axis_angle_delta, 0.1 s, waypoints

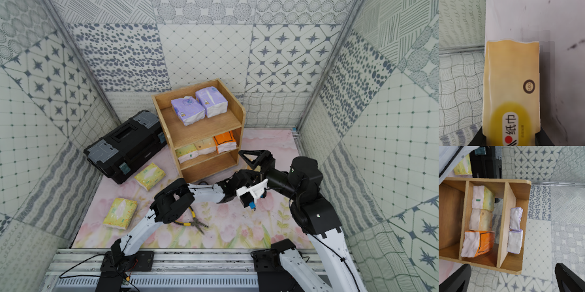R 217 -144 390, 63 76 -18, 10 16 98, 90. L 377 -242 43, 66 -62 -42, -29 30 -91, 37. Camera -107 -65 881, 63 0 -78, 0 -100 0

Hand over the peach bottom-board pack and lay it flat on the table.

right position: 0.2 0.0 -1.4; rotation: -0.22 0.97 0.07 2.7; gripper: 9.1
left position: 0.7 0.5 -1.4; rotation: 0.03 0.30 0.95 1.8; gripper: 6.2
